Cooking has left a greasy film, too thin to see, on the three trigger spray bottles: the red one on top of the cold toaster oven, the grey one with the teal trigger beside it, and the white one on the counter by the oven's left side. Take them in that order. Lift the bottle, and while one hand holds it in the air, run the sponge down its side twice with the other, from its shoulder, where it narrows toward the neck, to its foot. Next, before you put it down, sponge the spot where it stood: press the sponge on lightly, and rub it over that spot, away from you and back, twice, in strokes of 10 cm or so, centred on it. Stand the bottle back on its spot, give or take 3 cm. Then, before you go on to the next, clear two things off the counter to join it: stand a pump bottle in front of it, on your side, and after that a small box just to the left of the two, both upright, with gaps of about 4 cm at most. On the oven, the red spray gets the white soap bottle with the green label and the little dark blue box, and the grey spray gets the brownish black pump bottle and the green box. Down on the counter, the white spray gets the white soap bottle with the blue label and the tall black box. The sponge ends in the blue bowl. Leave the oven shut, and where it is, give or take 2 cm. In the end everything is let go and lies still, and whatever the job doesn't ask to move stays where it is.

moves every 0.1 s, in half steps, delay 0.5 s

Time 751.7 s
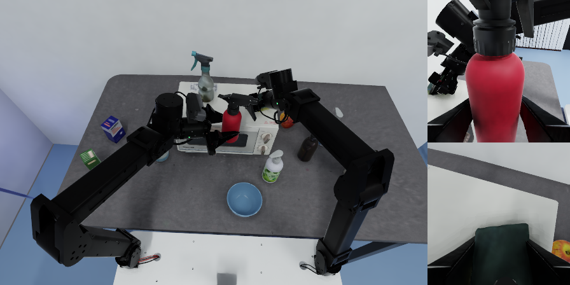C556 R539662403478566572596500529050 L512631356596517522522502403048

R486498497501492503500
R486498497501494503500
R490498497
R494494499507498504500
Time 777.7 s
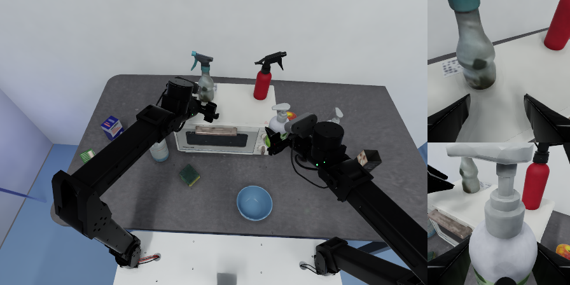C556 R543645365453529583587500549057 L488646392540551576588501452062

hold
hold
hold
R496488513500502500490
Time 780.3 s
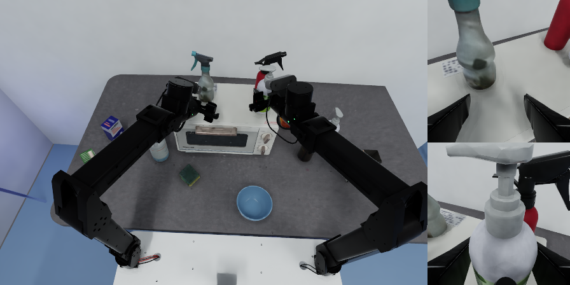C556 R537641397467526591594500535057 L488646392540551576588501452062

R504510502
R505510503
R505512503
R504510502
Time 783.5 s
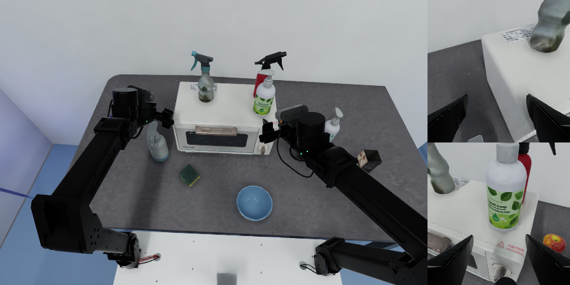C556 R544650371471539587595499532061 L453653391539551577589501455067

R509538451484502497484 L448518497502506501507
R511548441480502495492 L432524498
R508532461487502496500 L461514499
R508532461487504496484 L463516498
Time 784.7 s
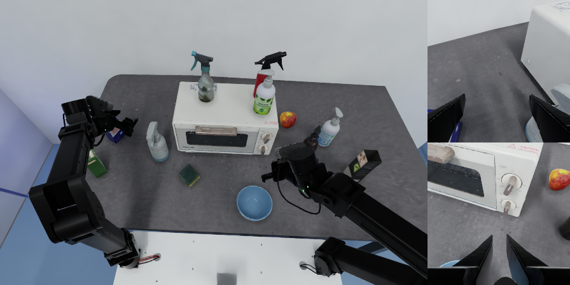C556 R548672343479565572596500528010 L419664391540550577589502454075

R510538452487504496500 L452522499
R514546444482504496500 L439532497
R511530463488506497500 L462520497
R510522471490504497500 L474514498500504500500
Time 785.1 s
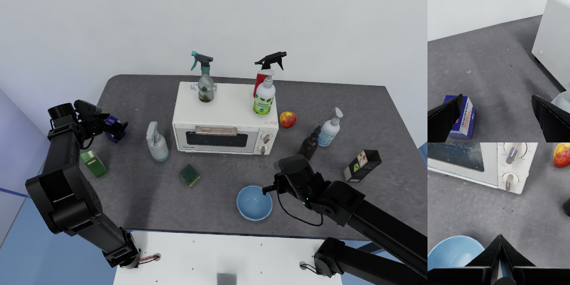C556 R550679335481573566596500527000 L409669390539551577589501454079

R510522471490504497500 L474514498
R510524469491504496500 L472518498
R508520475493504496500 L479514498
R507516481495504497500 L483508498
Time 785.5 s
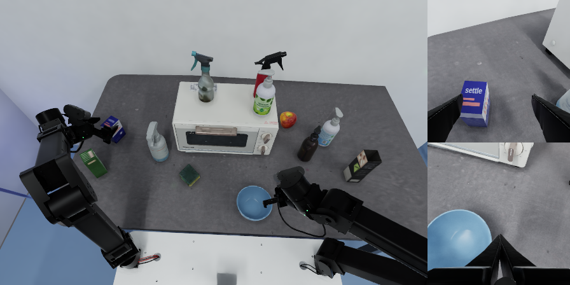C556 R551686326483579559597501526000 L399673390539551577589502454079

R507508490 L492506498
R507506490496502498500 L496504500
R505508489 L494506499
R506510487496500498500 L492506498
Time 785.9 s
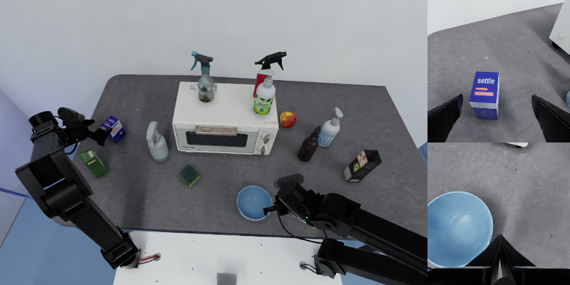C556 R552690320485583555597501525000 L393676390539551577589503454079

R507510486 L492508498
R505510485496500498500 L491506500
R504508491 L494504499
R504504495
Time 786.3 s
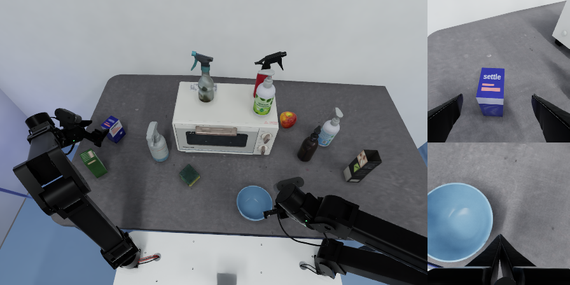C556 R552691319486584553597501524000 L391677390539551577588503453079

R504502497 L505500498
R504500497 L505500498
R504500500 L505500498
R504500500
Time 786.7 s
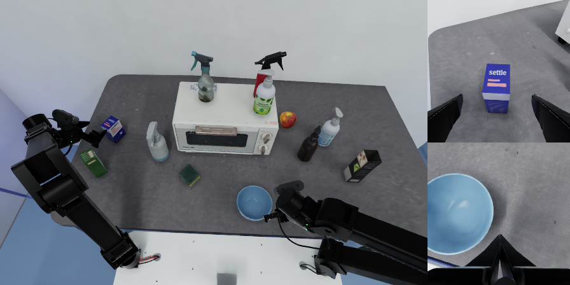C556 R553693317486585551597501524000 L389678390539551577589503454079

hold
hold
hold
hold
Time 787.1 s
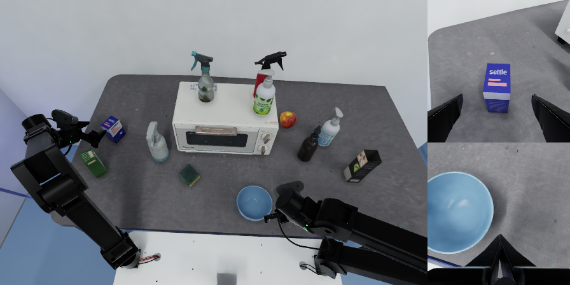C556 R553693316486585551597501524000 L389678390540550577588502453079

R500512500
R500526500
R497534501
R495534502
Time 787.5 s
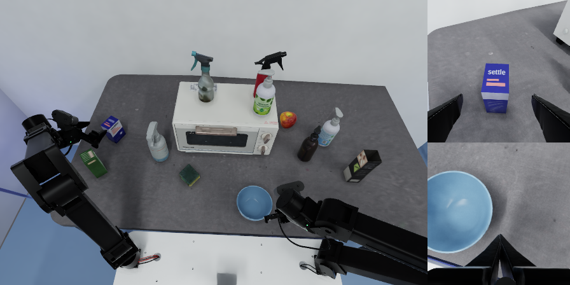C556 R553693316487585551597501524000 L389678390540550576588501453079

R492534503
R491534505
R485526508
R480518510
R477506511
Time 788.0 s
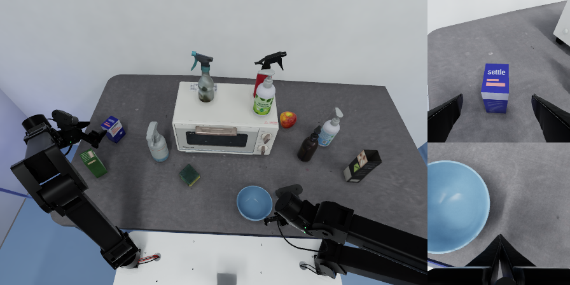C556 R554700316488585551597500524000 L389678390540550576588501453079

R480500510
R480498510
R477496511
R477494511
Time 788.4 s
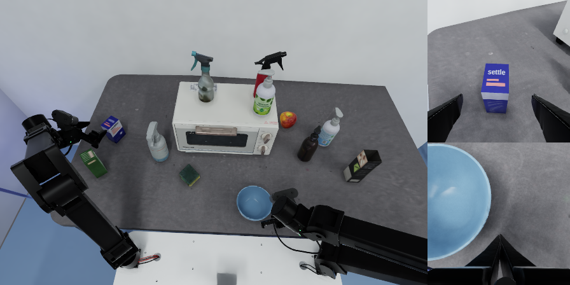C556 R552705316488585551597500525000 L389678390540550576588501453079

R477494511
R477494511
R477494511
R480494510
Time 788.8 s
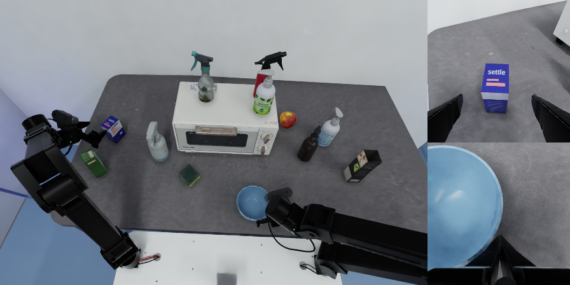C556 R549706317488585550597499525000 L389678390540550576588501453079

R482496509
R488496507
R491496505
R507488499
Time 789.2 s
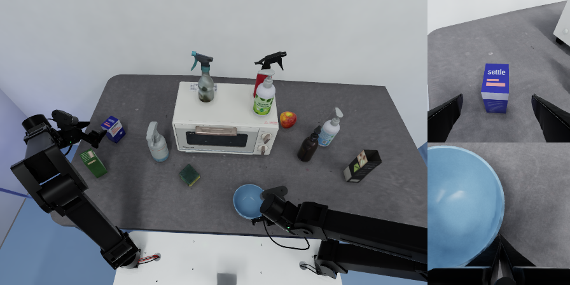C556 R545706319488585551597499525000 L389678390540550576588501453079

R521480493
R525452490
R522430491
R512422497
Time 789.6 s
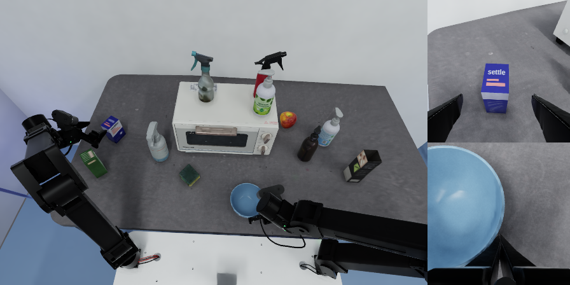C556 R544706319488585551597499525000 L389678390540550576588501453079

R511430496
R508462497
R504488497
hold
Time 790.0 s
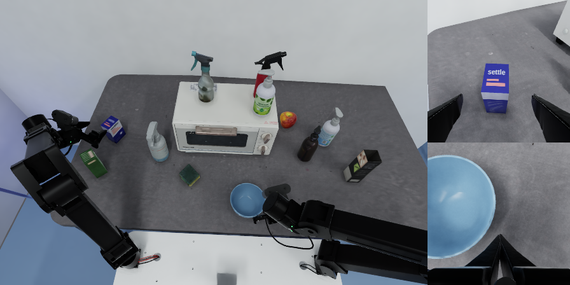C556 R547695318486584552597502524000 L389678390540550576588501453079

hold
hold
hold
L504512511500496500500
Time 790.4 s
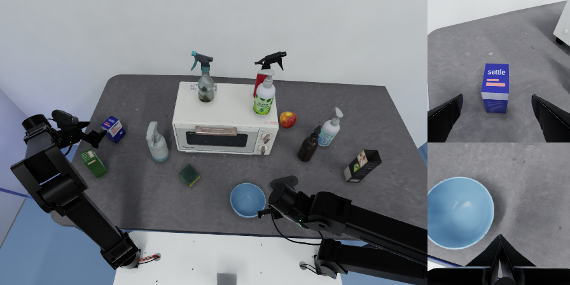C556 R548688318487585551597500524000 L389678390540550576588501453079

L508524520500494500500
L511538523500488500500
L509544522499484502500
L507540530499484502500
L507536539499488502500
L510534543500492500500
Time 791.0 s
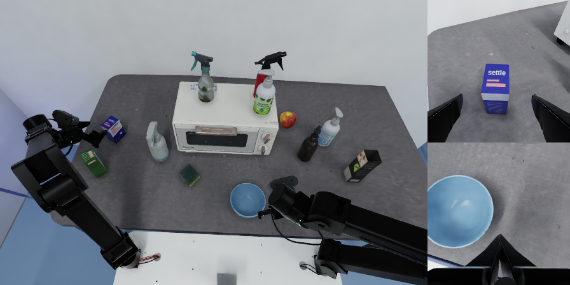C556 R548688318487585551597501524000 L391681391539550577589501454079

L512530544
L509522536
L506514529
L498506517503496504460
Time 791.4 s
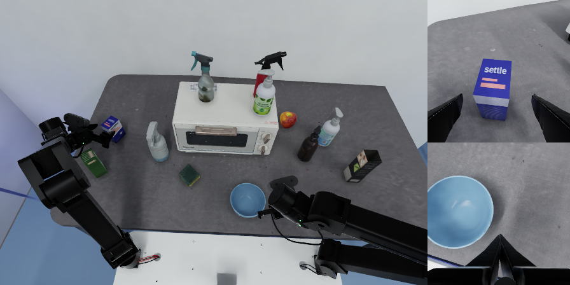C556 R548688318487585551597501524000 L393689397534551579592501460079

L496500509501496503460
L496498505501498503460
L496500503499498502460
L497500501500498500462
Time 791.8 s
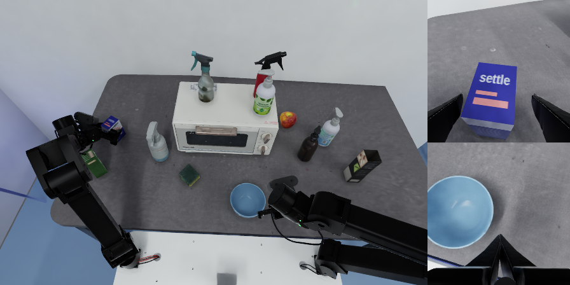C556 R548688318487585551597501524000 L396693402534551579592500461079

L497500501500498500463
L497500501500498500464
L497500501502498501464
L499486502
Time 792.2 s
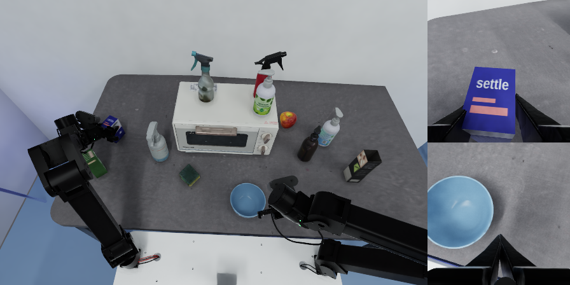C556 R548688318487585551597501524000 L396693403533551580592501461037

L500472500
L511444496
L521420497502504501490
L545408495503506499490
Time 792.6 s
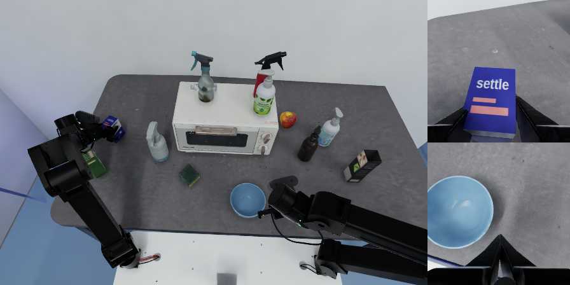C556 R548688318487585551597501524000 L395693403532550580592501462036

L563408491501508498490
L575412488499508497490
L577414489499506497490
L574422490499506497490
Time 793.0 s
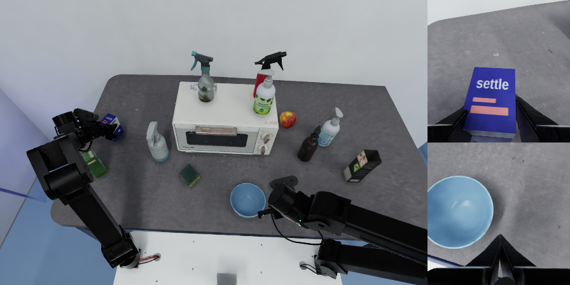C556 R548688318487585551597501524000 L396685403531551580593502462036

L571428488
L558442491500504500490
L546450493
L522472495
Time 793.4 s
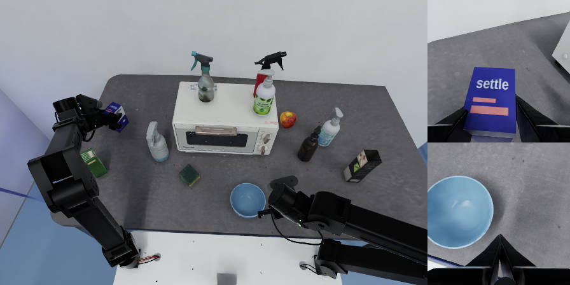C556 R548688318487585551597501524000 L410669401535551579591502458036

L508484497
L500492500
L502490501
L502490501
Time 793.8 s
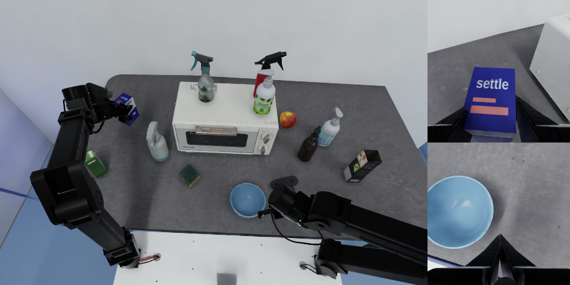C556 R548688318487585551597501524000 L422657400538551577589502455036

L502490501
L502490501
L502492501
L502496501
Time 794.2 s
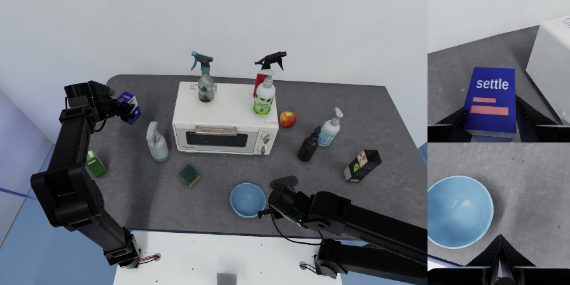C556 R548688318487585551597501524000 L422657400537552577590501456036

hold
hold
L514488498
L524478496501502498490
L544460492
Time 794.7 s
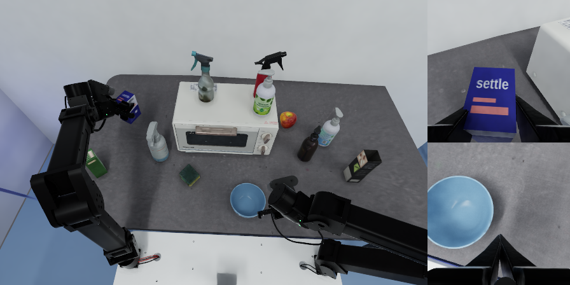C556 R548688318487585551597501524000 L422656400537551577590502456036

L556452490498502499490
L576446486
L582448482497500501490
L578462482
L565474485496498500490
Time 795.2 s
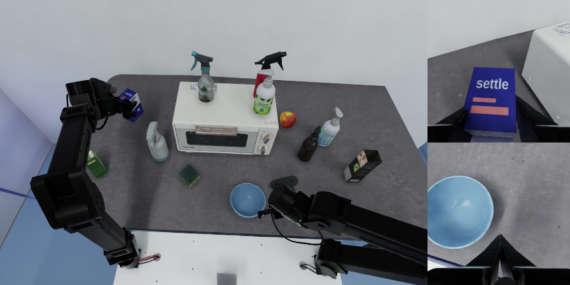C556 R548688318487585551597501524000 L427652399539550577589502454036

L557482488
L560488487497498501490
L564490487
L564492487
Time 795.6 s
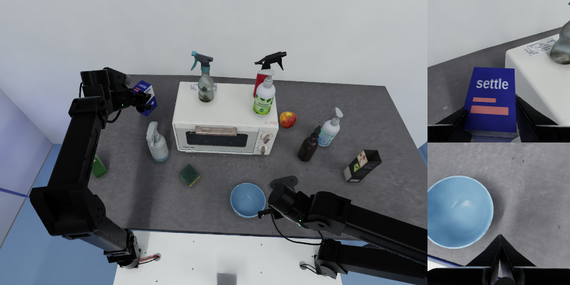C556 R548688318487585551597501524000 L444640396542549576587502451036

L565494490
L564494491500496500490
L563494493
L563494498
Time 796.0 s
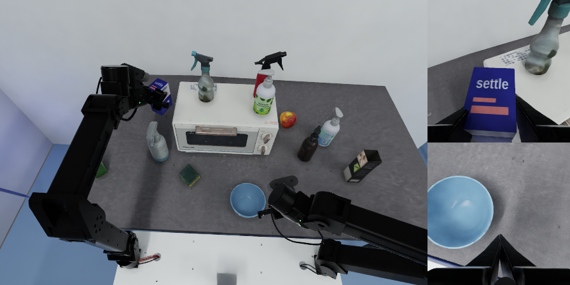C556 R548688318487585551597501524000 L458637393543550575586501449036

L565494499502494501490
L564494500502494501490
L564494505502494501490
L564496509502494501490
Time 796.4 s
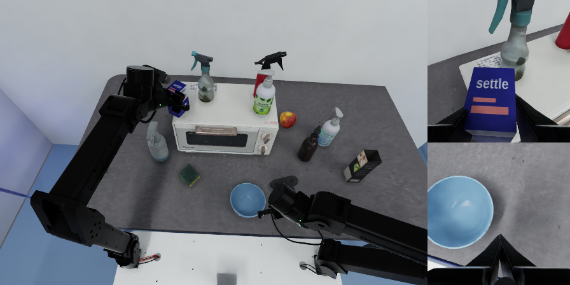C556 R548688318487585551597501524000 L473636390544551574586501449036

L564498511502494501490
L565500518
L563502526502498501490
L562504528
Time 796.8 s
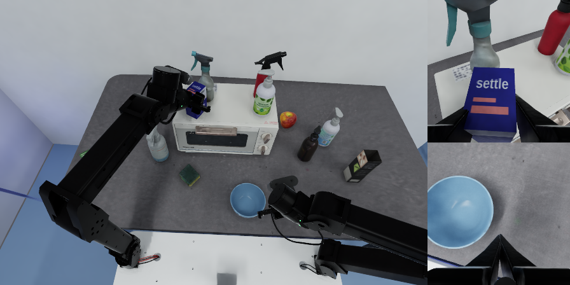C556 R548688318487585551597501524000 L487635389544551574585501448036

L558508535501502503490
L557510539501504503490
L550514540501504503490
L546516538501506503490
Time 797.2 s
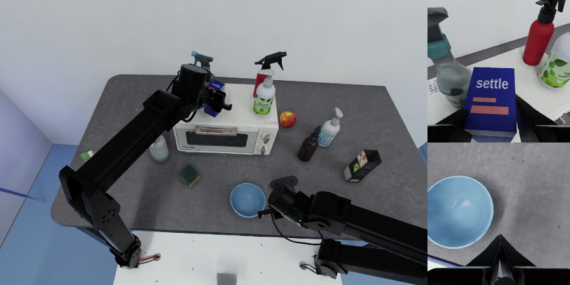C556 R548688318487585551597501524000 L504635392545551573585500447035

L539514535501508503490
L529514527501506503490
L520516523500504504490
L515518523500504504490
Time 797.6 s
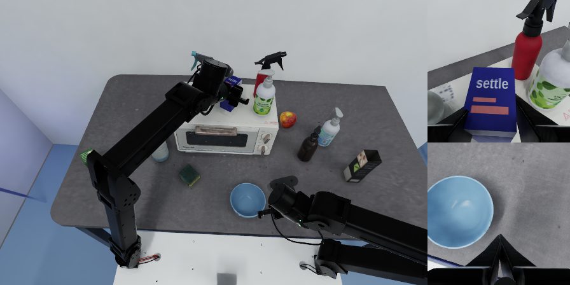C556 R548688318487585551597501524000 L515636399548550572583500444035

L513520520
L506518516
L499516511
L496518507
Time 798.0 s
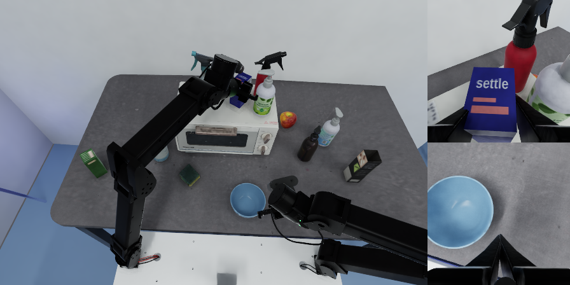C556 R548688318487585551597501524000 L522638404552550569580500440035

L496520507
L496518507
L496510507
L496506507
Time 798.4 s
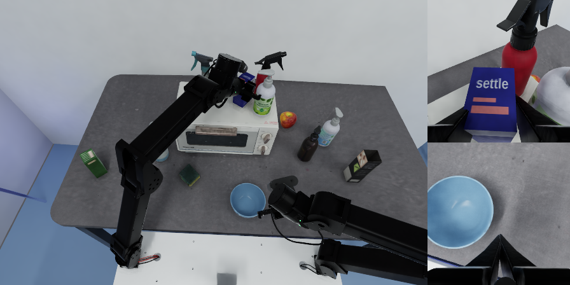C556 R548688318487585551597501524000 L523640405553551568579500439035

L495506506
L495506506
L495506506
L495506506
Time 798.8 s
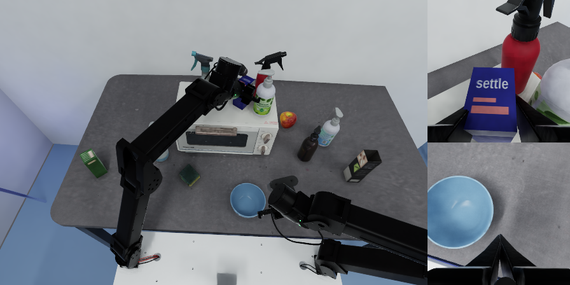C556 R548688318487585551597501524000 L524643406553551568579500439035

L496506505
L496506503
L496506503
L497506501
L497506501
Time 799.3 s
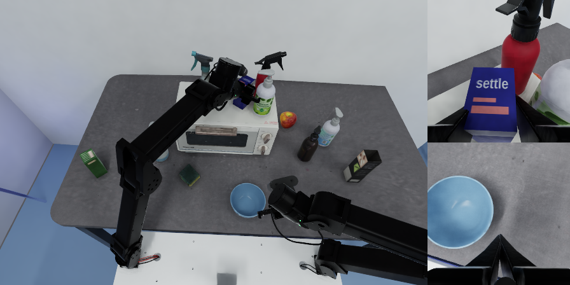C556 R548688318487585551597501524000 L524643406553551568579500439035

L497504501
L497504501
L497504501
L497504501
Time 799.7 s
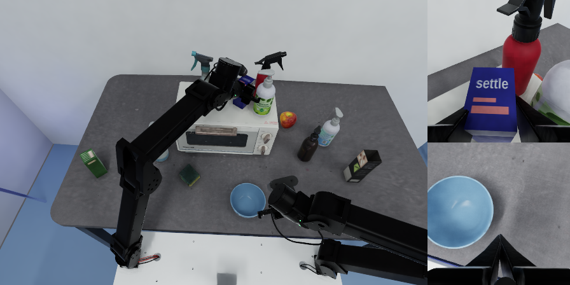C556 R548688318487585551597501524000 L524643406552550569579501439035

L497504501
L497504501
L498504499
L498504499
L498504499
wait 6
L500502500500502500522
L501502498500502500522
L493494488500502500517
L491470478
L484454465504502495500
L480450459505502494500
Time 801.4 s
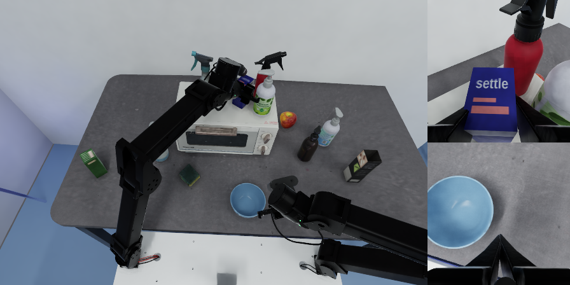C556 R548688318487585551597501524000 L523643406552550569580501440038

L477464455504502495500
L477474455504504495500
L475486452507506495500
L475494447509506491500
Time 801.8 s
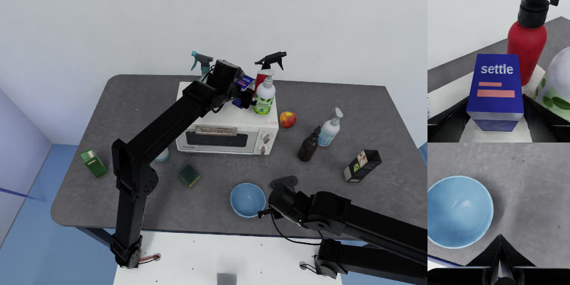C556 R548688318487585551597501524000 L519643403550553568580502440055

R494494508503502499500 L475502447510508489506
R487490518504502500500 L477506447510508489506
R484486523508504502500 L477508447512510490500
R489490517507502504500 L491492469511508492500
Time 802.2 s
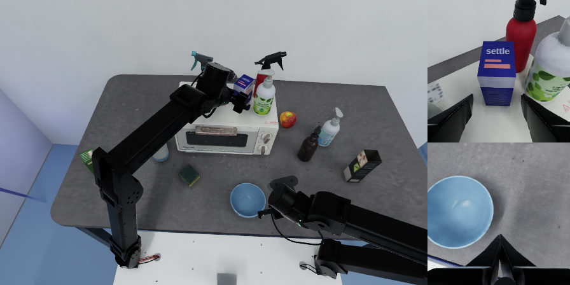C556 R548688318487585551597501524000 L512641393550554568580502440055

R482482527510502503500 L491492469509508491507
R472476540514504503500 L481500453510508489507
R465470549518504504500 L475508441509508491500
R476478535512504503500 L487494463509506491500
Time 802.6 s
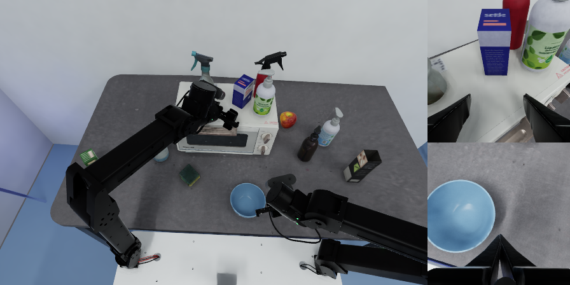C556 R546687320488584553597500523000 L505647382553551567578502437061

R473474538513504504517 L487496463509508491508
R466470548516504503517 L481504453509508491508
R458462559522506504511 L474508445508508493500
R470472543516504503500 L484498463508508493500
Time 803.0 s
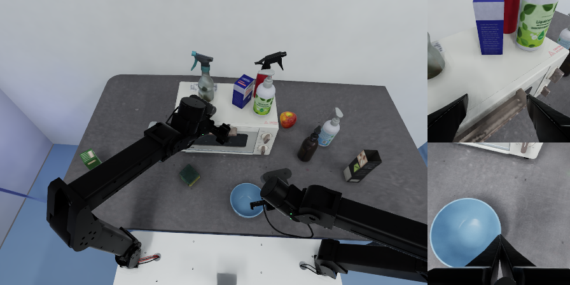C556 R541683327487579560598500521000 L500652373556549567576502435067

R471472541516504503518 L484506470508508493508
R465468549517504502518 L476520468506508492508
R458462558521506503509 L471528464505508494500
R471472541516504503500 L485510475508508493500
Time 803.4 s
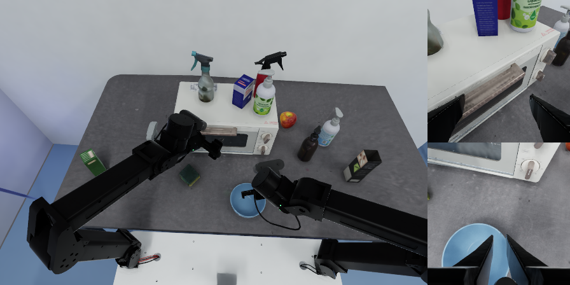C556 R535678335488573567598500518016 L495657365558548566575502434075

R471472541516504503518 L486514484507508495508
R466468550517504502518 L478526487507508495508
R458464558521506503510 L470540483504508495500
R471474541515504501500 L485518490507508495500
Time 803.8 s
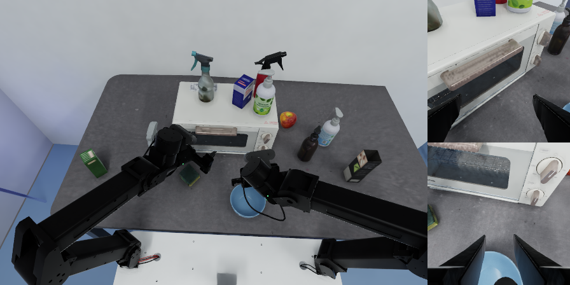C556 R528673344488566574599500515033 L488664358560548565573501432082

R471476541515504501519 L486516493509508495500
R465472549517506502518 L478526494509508495500
R458466559521506503509 L471542490506508496500
R471476541515504501500 L485518495507508495500
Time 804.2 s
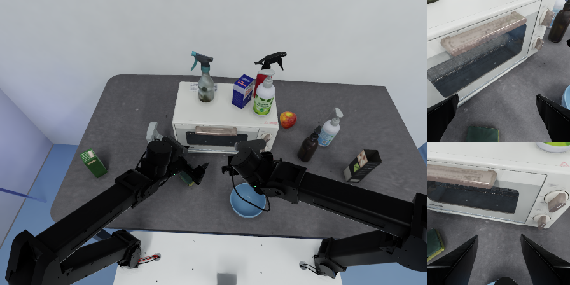C556 R521667354490557582599500512051 L481675354561549563572501430089

R470478543515504501519 L490512497509508495500
R461478552518504500519 L486516497509508495500
R455476560521506502510 L480528495506508496500
R469482541515504501500 L492510498508508497500
